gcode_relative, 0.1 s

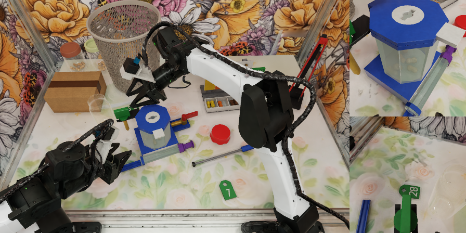R 330 116 212, -28 83 -49, 94 33 2, 46. L 193 146 144, 72 -51 -47, -58 -82 0, 46. Camera -123 -23 721, 60 3 -80, 0 -100 -3

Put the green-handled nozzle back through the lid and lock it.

T1 G91 G1 X-0.1 Y0.0 Z-0.8 A0.0 B0.0 C0.0 S46.0
T2 G91 G1 X0.0 Y0.0 Z0.0 A0.0 B0.0 C0.0 S39.8
